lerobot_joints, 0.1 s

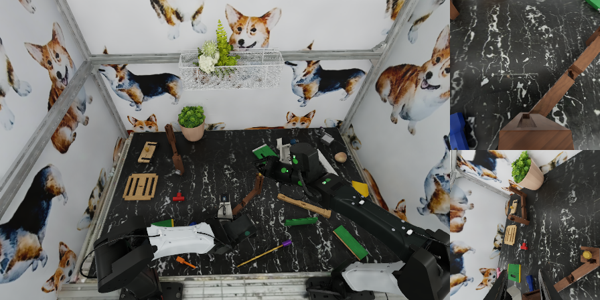R joints 30 74 57 -10 -15 52, 331 -57 258, 61 66 -44, 13 -62 -77, 34. L joints -65 89 46 -24 -40 -57, 227 60 80, 71 -1 -70, -1 -100 0, 26. Camera -130 61 891, 64 -1 -76, -3 -100 -1
{"right_j1.pos": 30.2, "right_j2.pos": 73.5, "right_j3.pos": 57.5, "right_j4.pos": -10.1, "right_j5.pos": -15.4, "right_j6.pos": 51.9, "right_grip.pos": 36, "left_j1.pos": -65.3, "left_j2.pos": 89.0, "left_j3.pos": 46.1, "left_j4.pos": -23.6, "left_j5.pos": -40.2, "left_j6.pos": -56.9, "left_grip.pos": 28}

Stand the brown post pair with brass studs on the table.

{"right_j1.pos": 30.2, "right_j2.pos": 73.5, "right_j3.pos": 57.5, "right_j4.pos": -10.1, "right_j5.pos": -15.4, "right_j6.pos": 51.9, "right_grip.pos": 37, "left_j1.pos": -65.2, "left_j2.pos": 88.8, "left_j3.pos": 46.2, "left_j4.pos": -24.5, "left_j5.pos": -40.1, "left_j6.pos": -57.1, "left_grip.pos": 0}
